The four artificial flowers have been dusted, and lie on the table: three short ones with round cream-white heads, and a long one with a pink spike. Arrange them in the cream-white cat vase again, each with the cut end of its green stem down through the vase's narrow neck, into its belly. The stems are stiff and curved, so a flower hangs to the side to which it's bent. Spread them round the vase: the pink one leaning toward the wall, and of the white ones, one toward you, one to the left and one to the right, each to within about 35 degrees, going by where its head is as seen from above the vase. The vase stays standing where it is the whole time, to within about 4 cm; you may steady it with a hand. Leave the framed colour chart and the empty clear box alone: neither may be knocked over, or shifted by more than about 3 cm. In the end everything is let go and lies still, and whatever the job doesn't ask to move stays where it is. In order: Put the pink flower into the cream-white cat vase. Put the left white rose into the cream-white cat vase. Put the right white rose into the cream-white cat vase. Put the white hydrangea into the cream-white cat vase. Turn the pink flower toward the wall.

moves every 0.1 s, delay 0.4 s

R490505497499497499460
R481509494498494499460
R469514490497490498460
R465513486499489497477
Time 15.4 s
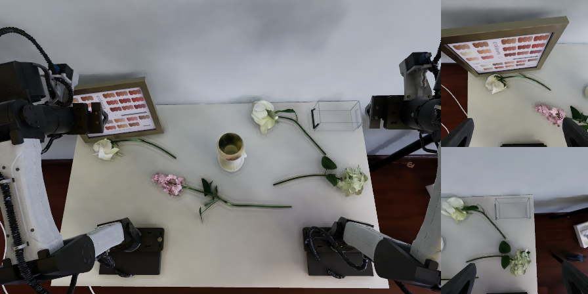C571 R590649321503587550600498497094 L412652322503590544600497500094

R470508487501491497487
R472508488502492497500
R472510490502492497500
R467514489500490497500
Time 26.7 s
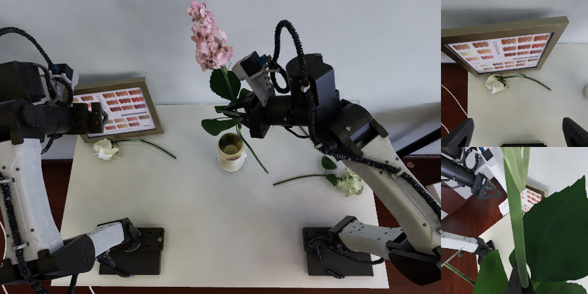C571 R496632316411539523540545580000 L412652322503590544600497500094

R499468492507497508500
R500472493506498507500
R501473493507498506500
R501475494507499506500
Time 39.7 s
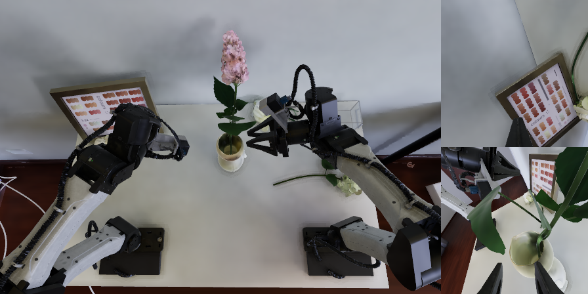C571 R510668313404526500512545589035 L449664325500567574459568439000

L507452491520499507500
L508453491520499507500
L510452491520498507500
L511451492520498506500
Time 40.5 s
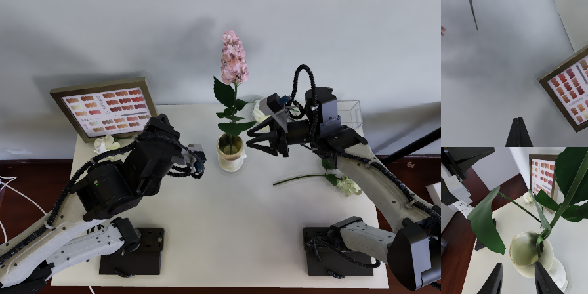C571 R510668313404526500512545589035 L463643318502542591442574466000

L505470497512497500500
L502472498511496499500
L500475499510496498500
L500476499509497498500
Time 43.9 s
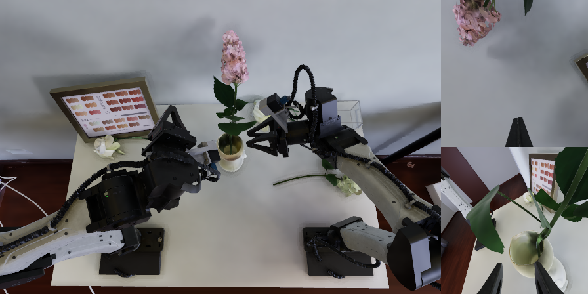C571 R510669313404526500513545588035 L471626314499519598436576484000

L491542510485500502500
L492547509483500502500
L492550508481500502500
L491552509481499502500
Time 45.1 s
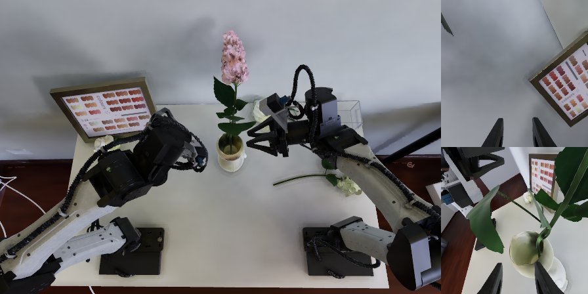C571 R510669313404527500513545588035 L459651322492553585440565454031

L490555502478498502500
L490557501477499502500
L489558500476499501500
L489553500477499501500
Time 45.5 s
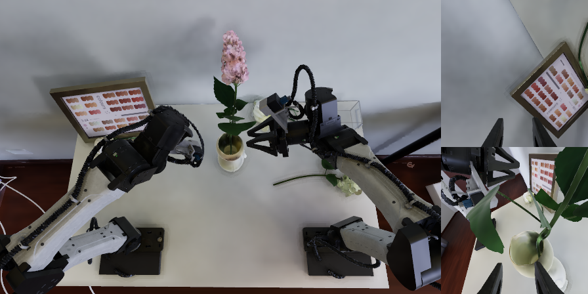C571 R510669313404527500513545588035 L456663324489567574442556441031

L488555499476499501500
L488557497475500501500
L488553496477500501500
L486556494476500501500
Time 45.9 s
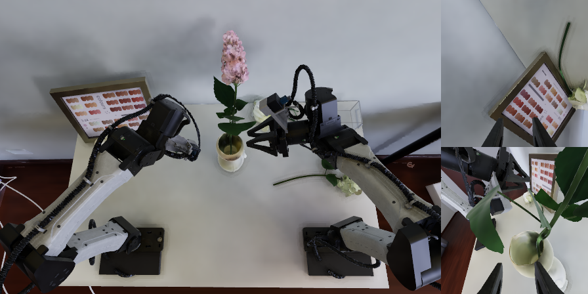C571 R510669313404527500513545588035 L452675327486578561446545429031

L487554493476501500500
L487552493476501500500
L491541491481502500500
L493535491484502500500
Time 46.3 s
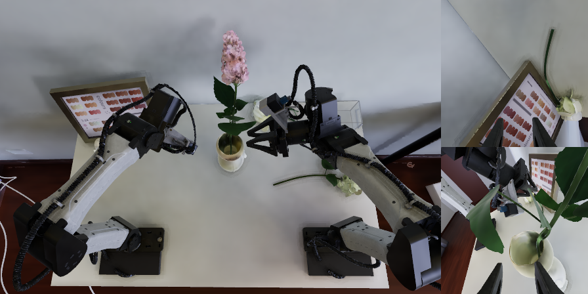C571 R510669313404527500513545588035 L448687329484588546450532420031

L494530491486502499500
L493532492485501499500
L493531492486501499500
L494527492487501499500
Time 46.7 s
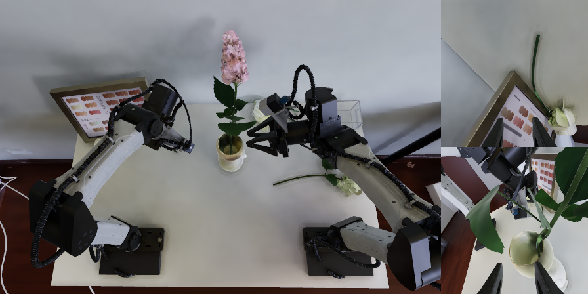C571 R510669313404527500513545588035 L444697330483593531452520415031

L495523493488501499500
L495523493489501499500
L496522493489501499500
L496520494489501499500
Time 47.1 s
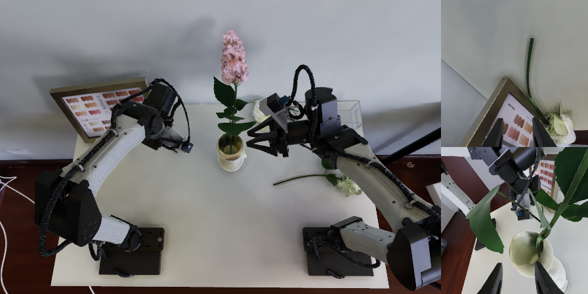C571 R510669313404527500513545588035 L443702330483596524453513413031

L497518494491502499500
L497514494492502499500
L498511494493502499500
L499511494493502498500
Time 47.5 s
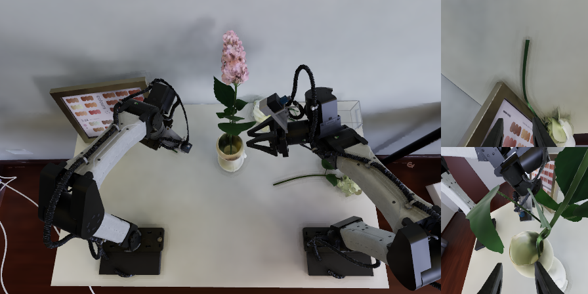C571 R510669313404527500513545588035 L442706330483597519454509412031

L499511494493502498500
L498511494493501499500
L499509494494501499500
L499506495496501500500
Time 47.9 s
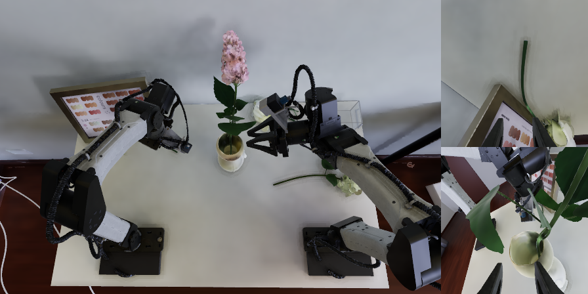C571 R510669313404527500513545588035 L441707330482597517454507412031

L500502496
L499501496
L499501496
L498501497
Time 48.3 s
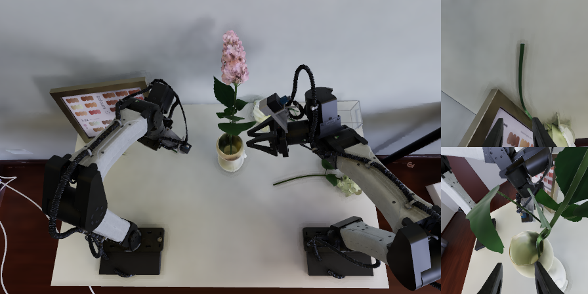C571 R510669313404527500513545588035 L441709329484598514453505412031

L499501498
hold
hold
hold
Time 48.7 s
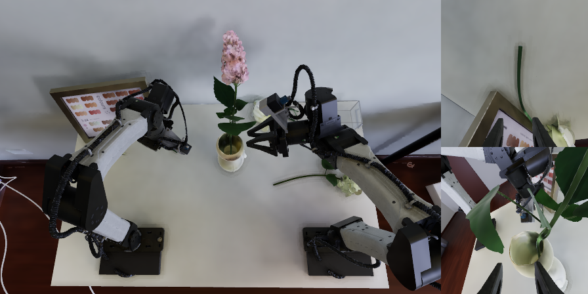C571 R510669313404527500513545588035 L441710329484598513452504412031

hold
L498507501
L496515502
L494524503501500501500
L493531504
L495532507503501501500
L496529510505501500500
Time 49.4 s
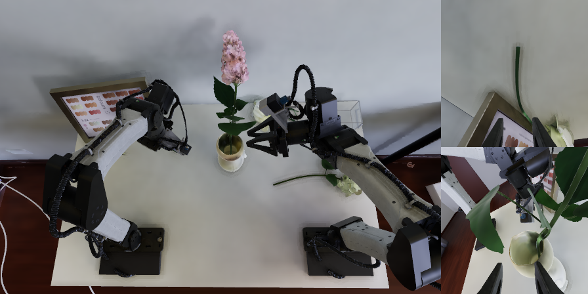C571 R510669313404527500513545588035 L441710328484598511453502412031

L497524512505501500500
L497521512505501500500
L497517511505501500500
L497514509505500500500
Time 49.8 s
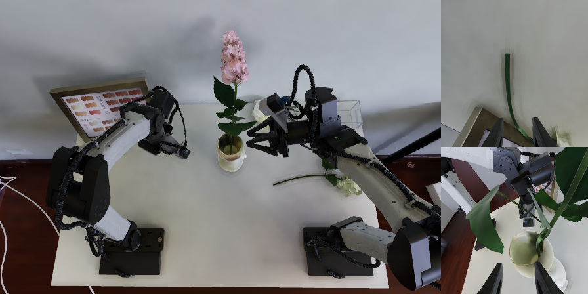C571 R510669313404527500513545588035 L439719327483598508453499412031

L498509507504500501500
L498506506504500501500
L498505504503501501500
L498504504503501501500
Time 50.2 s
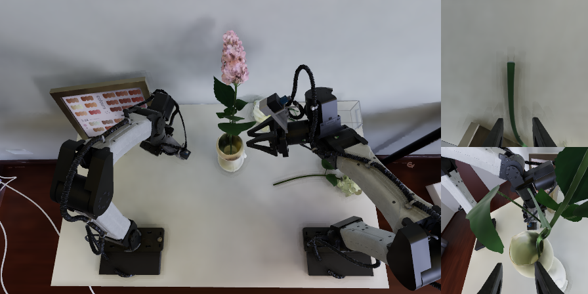C571 R510669313404527500513545588035 L438724328483598509453500412031

L498504503
L497504502
L497504502502500501490
L498504501502500501490
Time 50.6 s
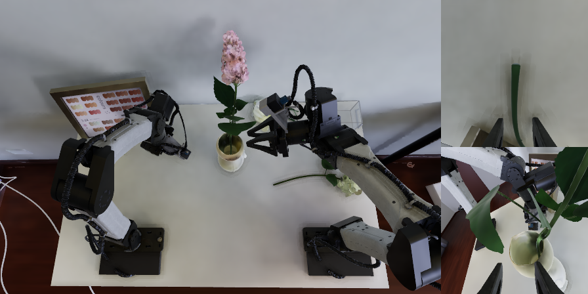C571 R510669313404527500513545588035 L438726329483598511453501412031

L498504501501500500487
L499504501501500500492
L500504501501500500490
L500504502501500499494
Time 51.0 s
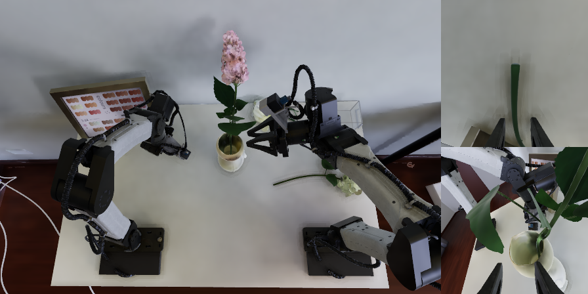C571 R510669313404527500513545588035 L438726329483598511452501412024

L501504501501500499495
L501504501
L501504501501499499494
L501505501501500499495
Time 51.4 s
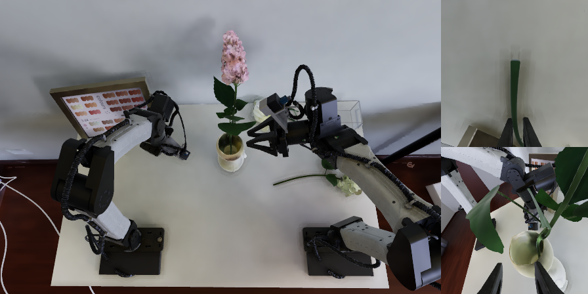C571 R510669313404527500513545588035 L437726329481598511452501412009

L501504501
L502504501
L501503496
L500502492
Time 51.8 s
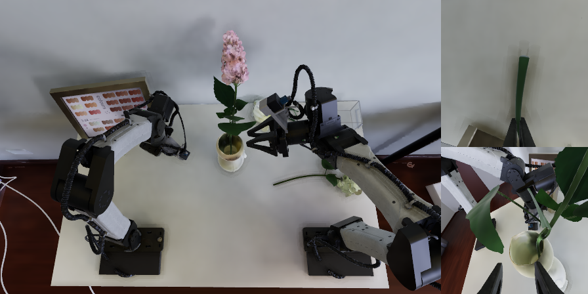C571 R510669313404527500513545588035 L437726329481598512452501412003

L498502482
L497501474
L495502465
L495503458495499500497
L497504462495499499497
L500505467495499499497
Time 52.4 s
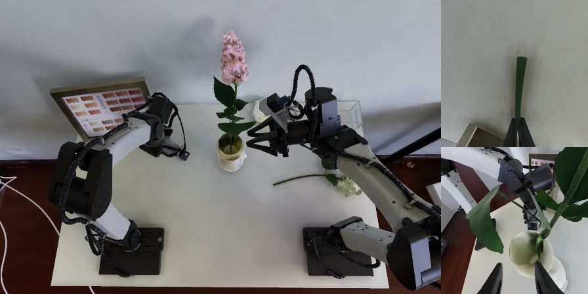C571 R510669313404527500513545589035 L437726329482597516452505413003

L501505475495498498497
L502505480495498498497
L503505481494498498514
L503505481494499499507
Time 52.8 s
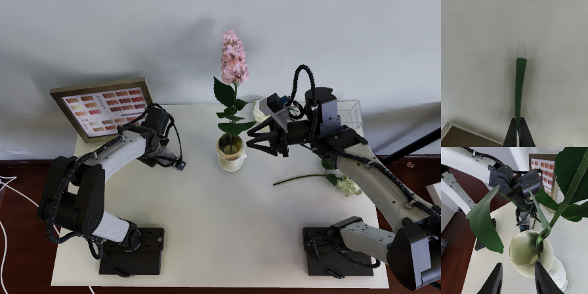C571 R510669313404527500513545589035 L434726321481597517451506413003

L503504481493499499518
L502504480493499499511
L504495479493499499516
L505487477493499499509
